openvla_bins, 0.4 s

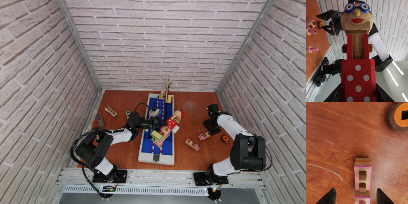R 404 202 881, 20 51 83, 37 75 -55, 56. L 73 138 719, 99 5 -11, -5 -60 -80, 46. Camera 890, 1 -63 -78

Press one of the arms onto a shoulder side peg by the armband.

128 128 128 128 128 128 155 128 128 128 128 128 128 0
